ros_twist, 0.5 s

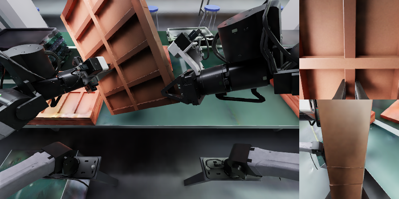R 139 -50 306, 28 77 -57, 77 -53 -34, 24. L 246 138 296, 68 -71 -18, -59 -39 -71, 14. Camera -86 -5 551, 62 2 -79, 1 -100 -1

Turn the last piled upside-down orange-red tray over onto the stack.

right_twist: {linear: {x: 0.001, y: -0.001, z: -0.001}, angular: {x: 0.00, y: 0.00, z: 0.00}}
right_gripper: {position: 0.050}
left_twist: {linear: {x: 0.001, y: -0.001, z: -0.003}, angular: {x: 0.00, y: 0.01, z: -0.01}}
left_gripper: {position: 0.000}
